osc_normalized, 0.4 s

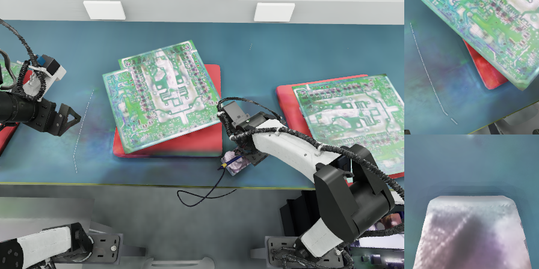R 301 -180 61, 28 -26 -92, -80 -60 -7, 65. L 289 315 288, 45 -22 -87, -42 -91 1, 91. Camera -17 -26 820, 43 1 -90, 2 -100 0

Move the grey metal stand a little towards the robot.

[0.004, 0.003, 0.003, 0.006, -0.006, 0.003, 0.47, 0.000, 0.000, 0.000, 0.000, 0.000, 0.000, -0.95]
